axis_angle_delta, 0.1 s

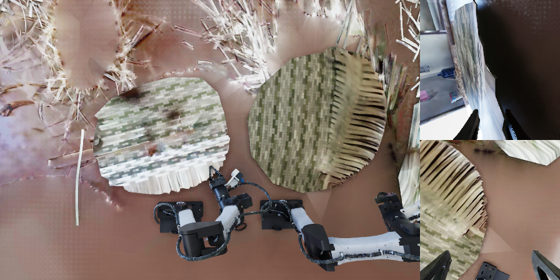R 78 -500 305, 20 -41 -89, -90 -43 -1, 93. L 180 98 46, 83 32 -46, -44 -14 -89, 31. Camera 314 222 1143, 0 -10 -99, 1 -99 10

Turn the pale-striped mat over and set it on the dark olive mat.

right position: 0.0 0.0 0.0; rotation: -0.98 0.12 -0.18 0.1
left position: 0.6 0.4 3.4; rotation: -0.19 -0.98 0.03 2.2; gripper: 0.0
